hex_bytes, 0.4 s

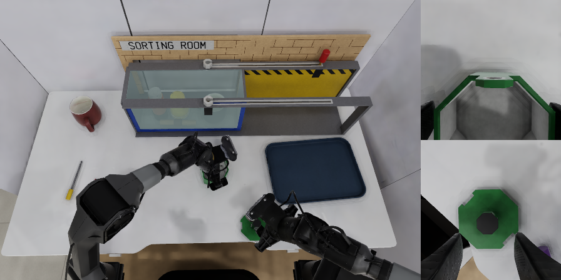R 155 769 124, -24 94 24, 70 0 71, 45. L 23 832 307, 26 96 11, 36 1 -93, 100. Camera 868, 1 89 45, 100 -1 0

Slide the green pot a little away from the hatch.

7FE7FC8178008008008CD7FC8047F9800800800000
